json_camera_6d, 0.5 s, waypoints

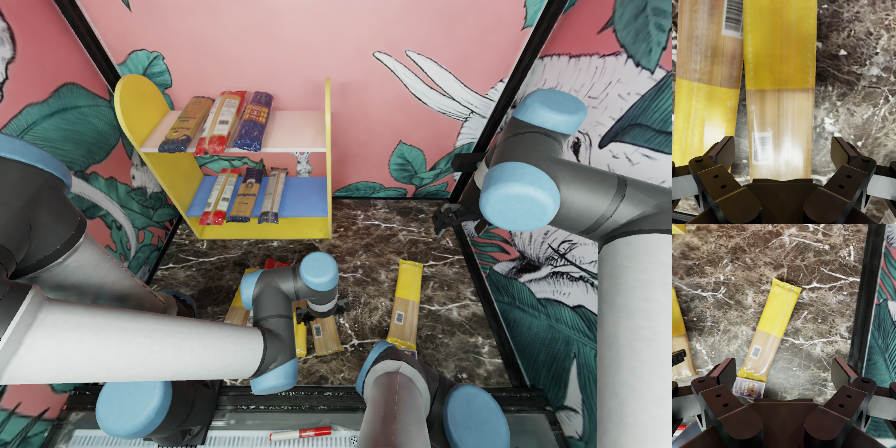R 273 16 568, -2 57 82, 100 -5 6, 84. L -35 271 729, -1 63 77, 97 -18 16, 85. Camera 798, 1 -63 -77
{"right": {"position": [0.273, 0.016, 0.568], "rotation": [-0.081, -0.823, 0.562, 0.997, -0.055, 0.063], "gripper": 0.084}, "left": {"position": [-0.035, 0.271, 0.729], "rotation": [-0.243, -0.753, 0.612, 0.970, -0.182, 0.161], "gripper": 0.085}}

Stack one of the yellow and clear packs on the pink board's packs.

{"right": {"position": [0.273, 0.016, 0.568], "rotation": [-0.081, -0.823, 0.563, 0.996, -0.054, 0.064], "gripper": 0.085}, "left": {"position": [-0.032, 0.305, 0.746], "rotation": [-0.242, -0.753, 0.612, 0.970, -0.181, 0.161], "gripper": 0.085}}
